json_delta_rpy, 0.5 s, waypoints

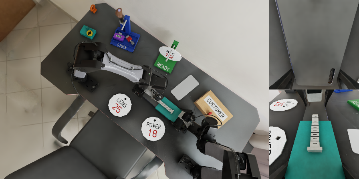R 165 -147 18, 1 89 -45, 100 -2 0, 82. L 171 89 18, 1 -3 -100, -100 3 -1, 76. Camera -6 7 952, 15 12 -98, 63 -78 0

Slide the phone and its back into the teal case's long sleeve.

{"right": {"position": {"x": 0.4, "y": 0.0, "z": 0.0}, "grip": 0.71}, "left": {"position": {"x": -2.2, "y": -7.9, "z": 0.4}, "rotation": {"roll": 0.6, "pitch": 1.0, "yaw": 0.4}, "grip": 0.71}}
